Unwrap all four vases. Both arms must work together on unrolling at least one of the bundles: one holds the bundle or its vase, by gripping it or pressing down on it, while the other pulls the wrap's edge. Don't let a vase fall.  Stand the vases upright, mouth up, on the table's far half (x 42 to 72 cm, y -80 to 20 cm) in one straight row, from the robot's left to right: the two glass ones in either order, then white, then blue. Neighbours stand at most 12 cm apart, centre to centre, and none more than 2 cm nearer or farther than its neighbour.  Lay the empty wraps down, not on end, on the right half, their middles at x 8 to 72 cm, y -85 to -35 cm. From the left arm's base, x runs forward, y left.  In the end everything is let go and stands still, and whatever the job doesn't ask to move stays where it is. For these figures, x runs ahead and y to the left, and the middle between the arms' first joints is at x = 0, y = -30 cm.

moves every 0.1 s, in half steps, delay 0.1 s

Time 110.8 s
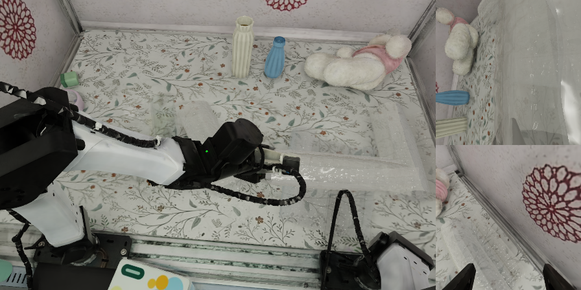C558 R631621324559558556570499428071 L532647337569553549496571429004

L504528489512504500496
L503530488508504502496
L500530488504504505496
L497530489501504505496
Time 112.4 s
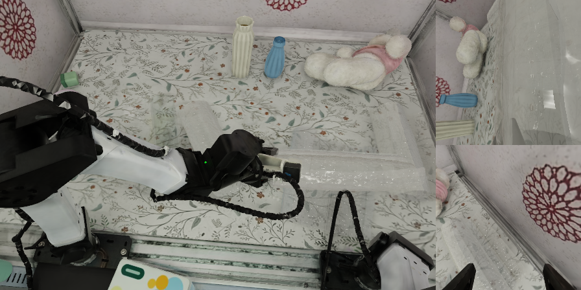C558 R631621324559558556570499428071 L534647337572544553501576435004

R500500500500500500464 L492526493496502511540
R500500500500500500481 L496514495497502505528
L504484500
L504482500500500493500
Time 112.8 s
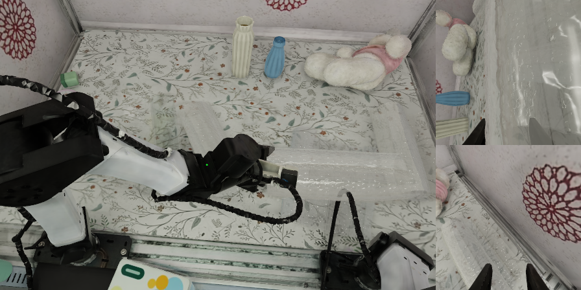C558 R631621324559558556570499428036 L532653336569551552494575434043

L506482501500500493500
L506482501500500493500
L480468502497498494500
L453456505497496494500
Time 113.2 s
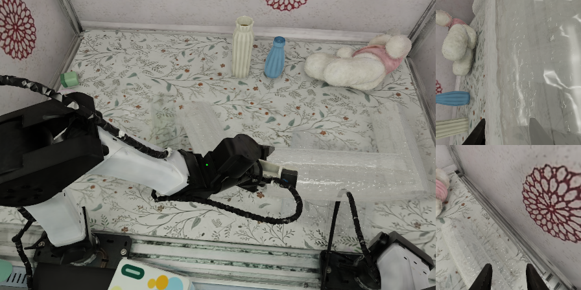C558 R631621324559558556570499428036 L532653335569551552493575434043

L438448507497494494500
L439440520495484492500
L448434530492474490500
L457436533487464490500
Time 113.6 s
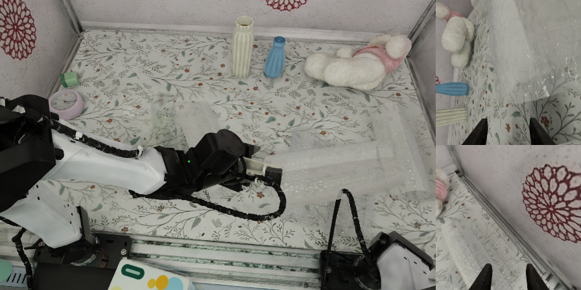C558 R631621324559558556570499428036 L521648334566556551494571430044

L461436538485454491500
L466434545483448490500
L468428551483444490500
R469494501497488501500 L467430548486446489500
